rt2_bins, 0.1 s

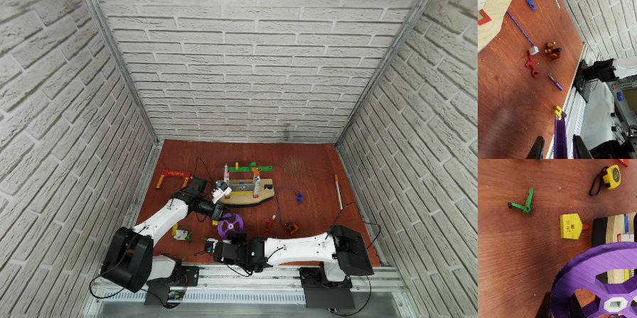R 118 80 113, 55 32 -77, 83 -7 56, 15. L 198 77 155, -11 -90 -43, -54 -31 78, 26. Camera -107 56 915, 62 -1 -79, 1 -100 2

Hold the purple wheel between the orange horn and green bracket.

0 128 128 128 128 128 128 255 128 128 128 128 128 128 183
